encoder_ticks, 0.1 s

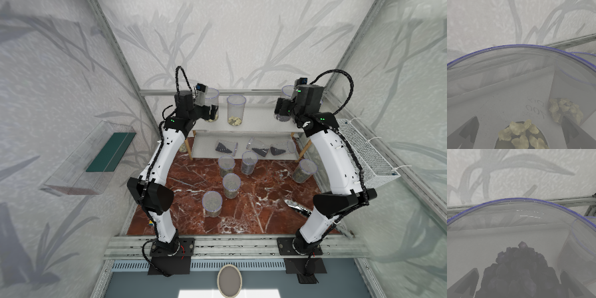R joints 14 105 130 -43 21 7, 508 -242 458, 95 -12 -29, -14 -99 -2, 87. L joints -14 108 120 -23 14 3, 541 128 430, 87 -45 -21, -46 -89 -1, 87. Camera -53 61 802, 64 0 -77, -1 -100 0
2206,3244,3525,1563,2284,2124,87,1887,3282,3414,1782,2203,2086,87

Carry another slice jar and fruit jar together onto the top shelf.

2191,3282,3558,1627,2326,2143,46,1873,3304,3418,1858,2148,2073,46
